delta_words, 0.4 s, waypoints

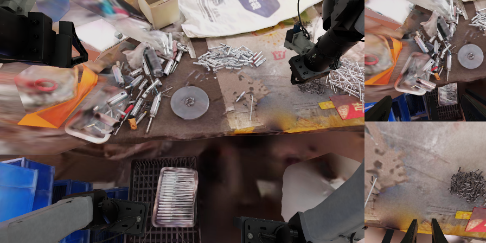R 308 450 328, 4 99 14, 95 -8 30, 20. L -244 244 255, 6 88 47, 99 1 -13, 92. Camera 545, -5 91 41, 100 6 0

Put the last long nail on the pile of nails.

R left 114 down 44 near 55 tipnear 9 cw 31 tipleft 4 open 1 L right 0 tipaway 0
